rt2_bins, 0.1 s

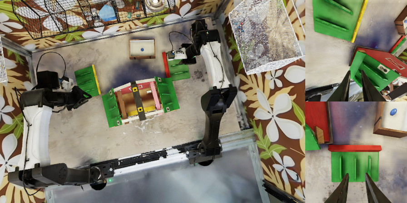R 497 -274 78, 4 39 -92, 100 -3 2, 34. L 386 218 151, 3 -39 -92, 39 -85 37, 25. Camera 248 -70 867, 8 -2 -100, -21 -98 0

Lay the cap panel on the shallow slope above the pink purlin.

0 128 128 128 128 128 128 160 131 130 127 130 123 115 158
